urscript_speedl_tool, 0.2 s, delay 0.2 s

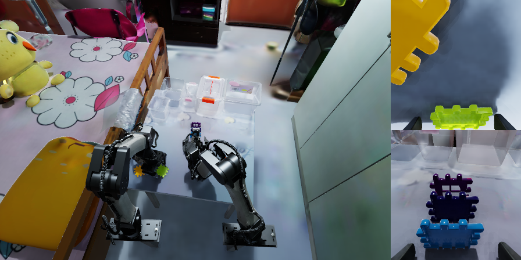R 9 915 556, 5 31 95, 100 -3 -5, 81. L -161 918 388, 27 96 -11, 38 -1 93, 69. Camera 934, 0 83 55, 100 0 0

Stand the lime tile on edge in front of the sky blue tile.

speedl(in_tool([0.017, 0.011, -0.087, -0.03, -0.02, 0.00]), a=5) # right
rq_move(34) # right
speedl(in_tool([0.000, 0.000, 0.000, 0.00, 0.00, 0.00]), a=5) # left
rq_move(147) # left
